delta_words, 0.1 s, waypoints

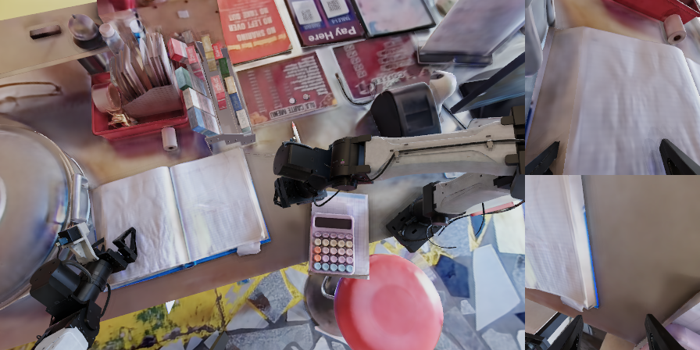R 56 687 153, -37 92 -10, 89 38 24, 59. L -375 734 64, 3 61 80, 91 -34 23, 89. Camera 910, -1 95 30, 100 1 0

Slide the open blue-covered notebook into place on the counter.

R down 1 tipaway 0 open 1 L right 31 down 9 away 8 tipnear 1 tipright 1 open 1
